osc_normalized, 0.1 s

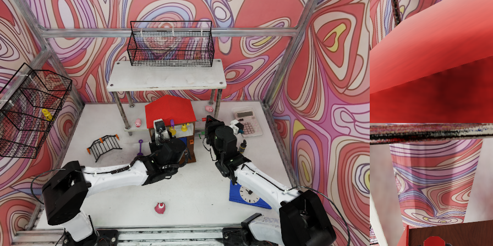R 388 -162 262, 98 17 -14, -13 -3 -99, 14. L 352 41 237, 95 28 -13, 28 -96 0, 27. Camera -123 -58 873, 63 -1 -78, -2 -100 -1

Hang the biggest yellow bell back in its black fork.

[-0.002, 0.009, 0.001, 0.000, 0.000, 0.000, 0.74, 0.000, 0.000, 0.000, 0.000, 0.000, 0.000, 0.61]
